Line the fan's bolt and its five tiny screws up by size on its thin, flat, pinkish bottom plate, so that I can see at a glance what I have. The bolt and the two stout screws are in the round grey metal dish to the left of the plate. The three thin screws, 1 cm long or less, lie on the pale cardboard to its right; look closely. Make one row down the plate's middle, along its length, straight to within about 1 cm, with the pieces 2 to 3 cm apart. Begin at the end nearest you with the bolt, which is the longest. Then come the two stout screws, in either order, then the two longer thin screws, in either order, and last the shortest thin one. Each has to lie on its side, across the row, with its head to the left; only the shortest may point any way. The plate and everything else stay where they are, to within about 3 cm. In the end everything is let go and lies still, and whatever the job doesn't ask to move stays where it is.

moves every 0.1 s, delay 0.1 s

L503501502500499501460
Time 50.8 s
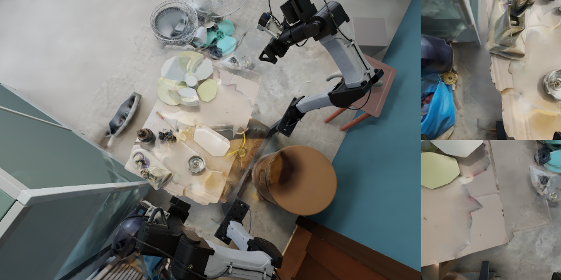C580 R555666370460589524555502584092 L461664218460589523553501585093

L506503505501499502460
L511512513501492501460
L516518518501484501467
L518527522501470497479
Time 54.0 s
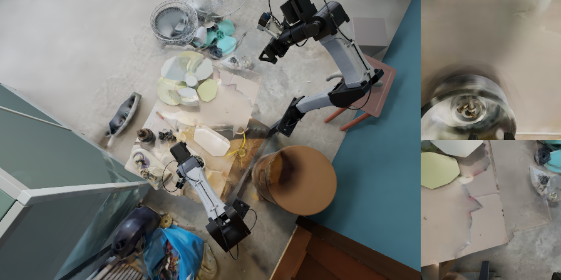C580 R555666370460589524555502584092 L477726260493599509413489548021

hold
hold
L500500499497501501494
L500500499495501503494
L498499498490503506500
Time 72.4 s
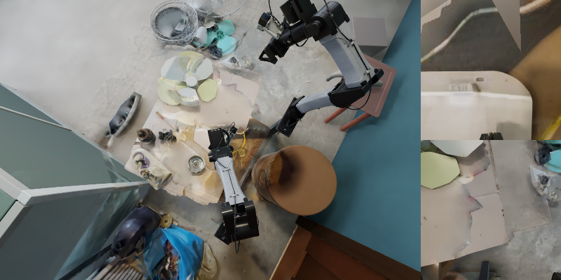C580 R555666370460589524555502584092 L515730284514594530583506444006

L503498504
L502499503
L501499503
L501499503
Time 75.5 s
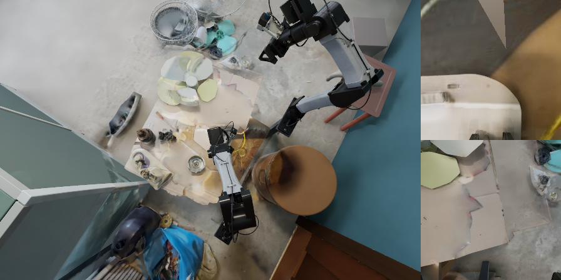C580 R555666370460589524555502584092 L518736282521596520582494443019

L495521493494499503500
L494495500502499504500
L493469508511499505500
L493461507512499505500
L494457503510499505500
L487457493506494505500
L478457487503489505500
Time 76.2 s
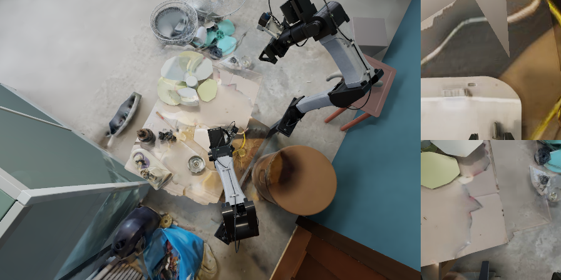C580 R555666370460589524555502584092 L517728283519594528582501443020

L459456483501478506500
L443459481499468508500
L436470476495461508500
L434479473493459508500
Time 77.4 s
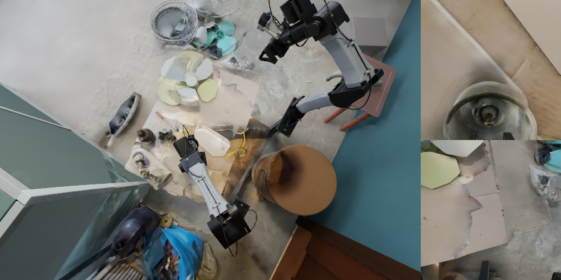C580 R555666370460589524555502584092 L482725265498600509599500515020

L494508492497495502500
L496507490496496502500
L496506490496496502500
L496506490496496502500
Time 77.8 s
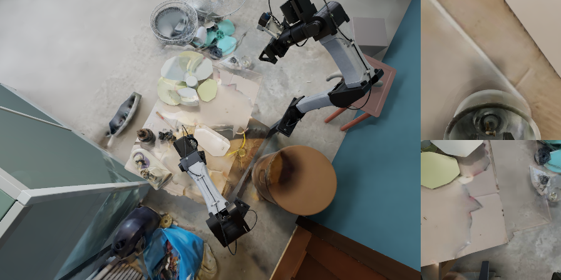C580 R555666370460589524555502584092 L481726266498599510598500517020

L496505491496496502500
L496505491496497502500
L496505491496497502500
L496505491496497502500
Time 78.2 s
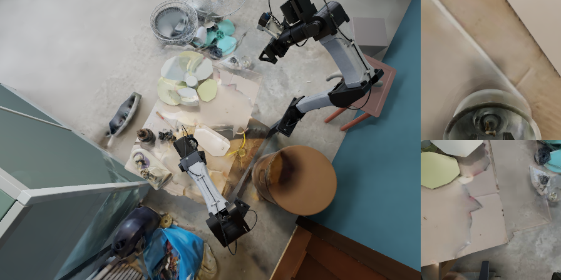C580 R555666370460589524555502584092 L481726266498599510598500518020

L496505491496497502500
L496505491496497502500
L496505491496497501500
L496504492497497501500
L497504494498498501500
L498503495
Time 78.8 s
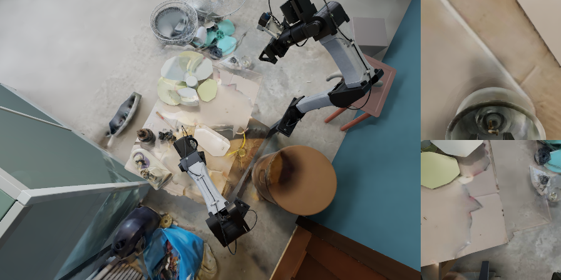C580 R555666370460589524555502584092 L480727265497600508598502519020

L498502495
L498501497
L498501497
L498501497
L498501497
L498501497
L498501497
L498501497
L498500498
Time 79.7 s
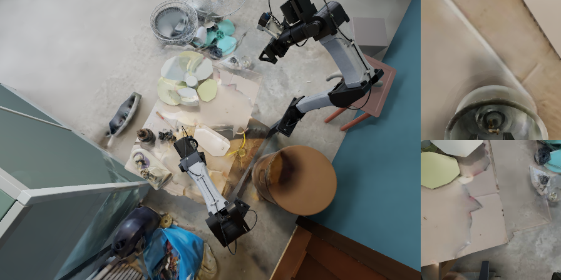C580 R555666370460589524555502584092 L480727264496600507598502520020

L498500498
hold
hold
hold
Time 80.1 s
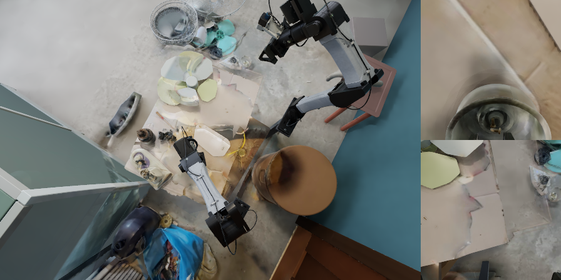C580 R555666370460589524555502584092 L480727264496600507598503520020

hold
L499504498498497500500
L498509496496494499500
L499514496495494498500
L500517496494496497500
L501516496495498497500
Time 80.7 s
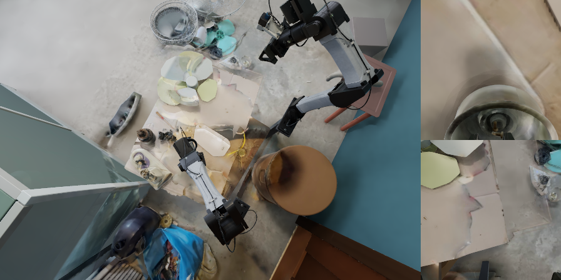C580 R555666370460589524555502584092 L480730263497600503597502524020

L502515497495499497500
L502514497495500497500
L503515496495500497500
L503515496495500497500
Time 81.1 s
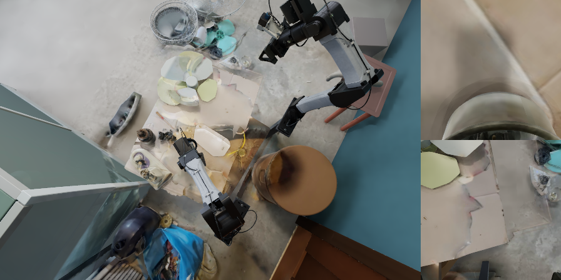C580 R555666370460589524555502584092 L480735262500600498597501525020

L504519495494500496500
L503518495494500496500
L503518495494500496500
L504518495494500497500
L504518495495500497500
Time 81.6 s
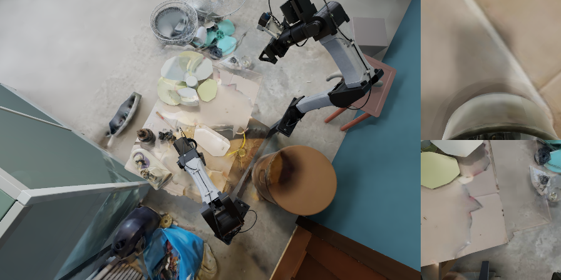C580 R555666370460589524555502584092 L480735262500600497597501525020

L504518495495500497500
L504518495495500497500
L504518495495500497500
L504518495495500497500
L504518495495500497480
L504518495495500497480
L500518493493500499495
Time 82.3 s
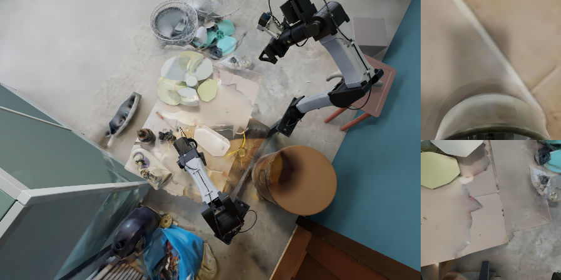C580 R555666370460589524555502584092 L481735262503600498597498525005

L499518493493500499500
L499518493493500499500
L499518493493500500500
L495495499500500504498
L491473504507500509498
L492467503507500509498
L494461503507500507498
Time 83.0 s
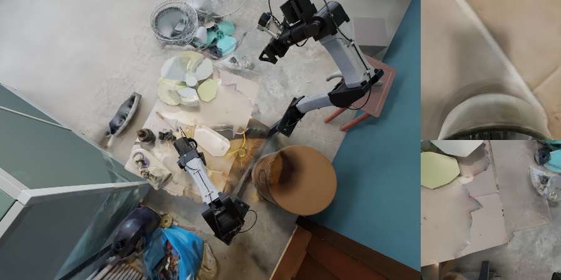C580 R555666370460589524555502584092 L481734262501600499597499525004

L502455504505502504498
L508449507504504503498
L521452527507517505498
L535460543508529505498
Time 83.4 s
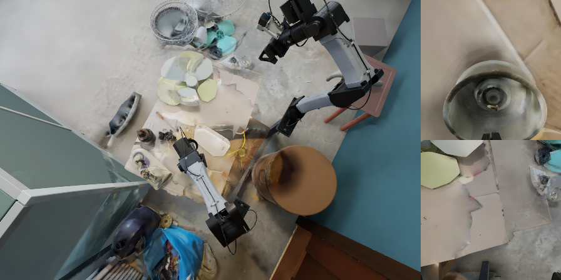C580 R555666370460589524555502584092 L482723261498600500597502524004

L549477550505539503498
L553489550503543502498
L551503547500543500498
L550512543498542499498
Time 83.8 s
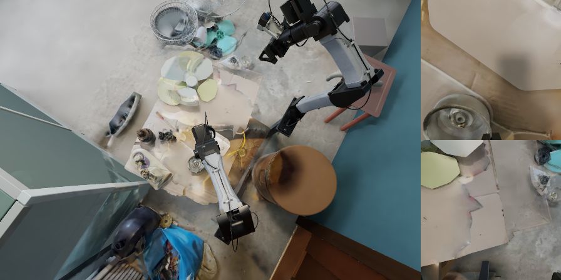C580 R555666370460589524555502584092 L497717275495600506599505488004

L540521536498537499498
L533526530498534499498
L521527520499525498498
L513525514500518498498
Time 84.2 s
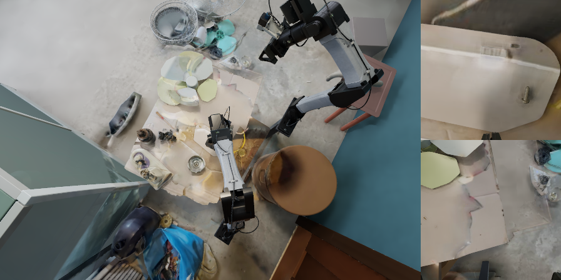C580 R555666370460589524555502584092 L508727284497600501589503454004

L508517509501511498498
L509514503499508498498
L509510499498506497498
L509506500499505497498
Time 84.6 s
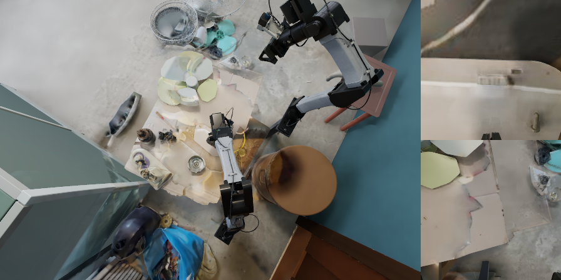C580 R555666370460589524555502584092 L508732286497600502584504446004

L509504500499504497498
L509503501499504497498
L509503501499503497498
L509503501500503497498
L509503501499503497498
L509503501499503497498
L509503501499503497498
L509503501499503497498
L509503501499503497498
L509503500499503497498
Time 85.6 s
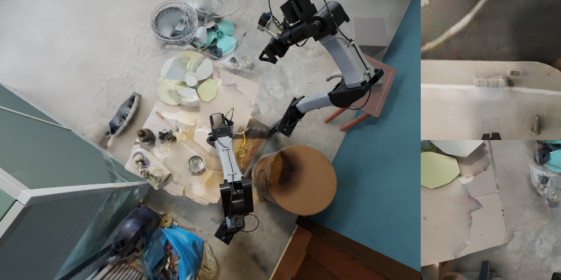C580 R555666370460589524555502584092 L509733286497600502584504446004

L509502501500503498498
L507500501500503498498
L506500501
L505500501
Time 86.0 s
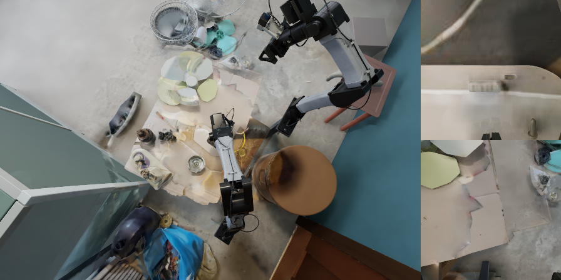C580 R555666370460589524555502584092 L509733286498600502583503445004

L505500501
L505500501
L505500501
L504500501
L503499501
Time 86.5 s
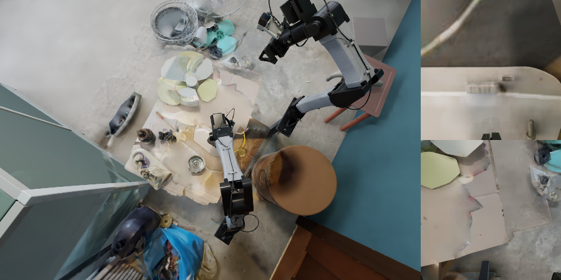C580 R555666370460589524555502584092 L510733286499600502583502444004

L503499501
L503499501
L503500501
L503499501
L507503499499501497498
L510507497497501495498
L510510496496501495498
L507511496496501496498
L505510497497500497498
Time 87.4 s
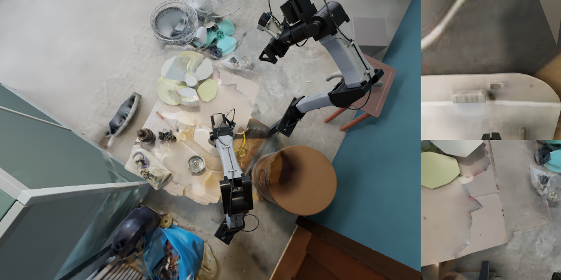C580 R555666370460589524555502584092 L512736286502600499582498443004

L504510497497500498498
L503510497497500499498
L503513495495500499498
L503517494494500498498
L503520493493500498498
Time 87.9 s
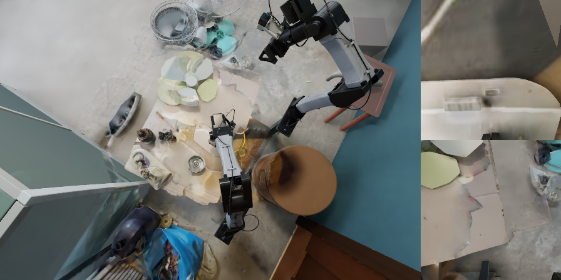C580 R555666370460589524555502584092 L512737285503600497582496443004

L503520493494501498498
L503520492494500498498
L504520492494500498498
L503520492494500498498
L503520492494500498498
L503520492494500498498
L503520492494500498498
L503520492494500498498
L503520492494500498514
L503520492494500498514
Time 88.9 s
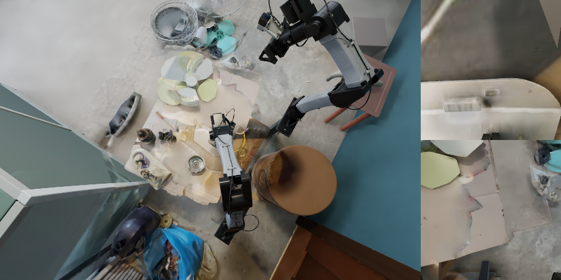C580 R555666370460589524555502584092 L512737285504600496582495443005

L503520492494500499510
L499520494495500500500
L499520494495500501500
L499520495495500501500
L498495502503500502500
L497469509511500503500
L497462508512500503500
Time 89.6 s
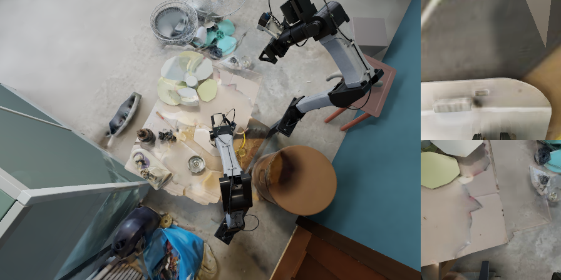C580 R555666370460589524555502584092 L513737285505600496582493443016

L497457506511500503500
L491454498509490502506
L485454491508480501506
L478455488509464499500
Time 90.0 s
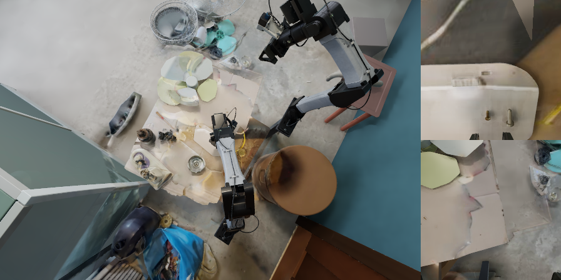C580 R555666370460589524555502584092 L513728285504600503584498445020

L471458484510451498500
L470470478508442496500
L472479475506438494500
L473484475505437493500
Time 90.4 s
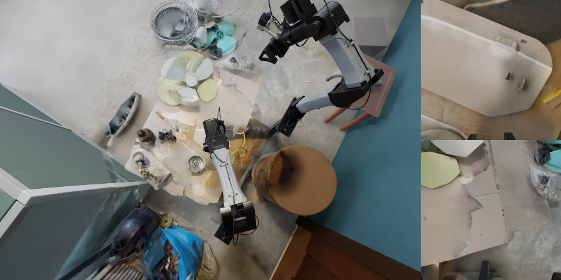C580 R555666370460589524555502584092 L505718279502599511599499486022

L471486477505436494500
L471488478505435495500
L470489477504435495500
L469493476503435496500
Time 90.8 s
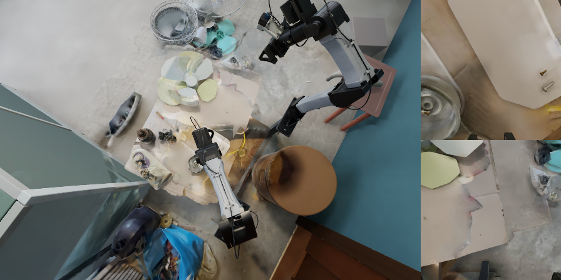C580 R555666370460589524555502584092 L497717272501599512588494546022

L468495475502435496500
L469499476501437497500
L470502477500439498500
L474507481499446499500
